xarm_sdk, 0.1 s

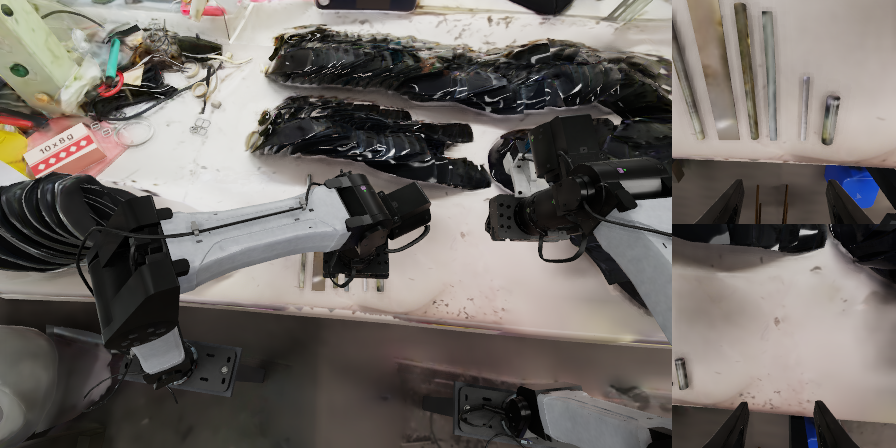R 284 -230 164, 24 6 -97, 13 -99 -3, 49. L 197 7 94, 1 -1 -100, 12 -99 1, 60. Camera -1 3 733, 40 7 -91, 15 -99 -1
right.set_servo_cartesian([284.1, -230.2, 164.1, -178.2, -14.5, 6.8])
right.set_gripper_position(438)
left.set_servo_cartesian([197.4, 6.7, 93.6, 179.2, -0.6, 6.8])
left.set_gripper_position(536)

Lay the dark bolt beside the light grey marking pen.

right.set_servo_cartesian([284.0, -230.2, 164.0, -178.2, -14.5, 6.8])
right.set_gripper_position(452)
left.set_servo_cartesian([193.9, 44.9, 114.3, 176.4, -3.9, 6.9])
left.set_gripper_position(539)
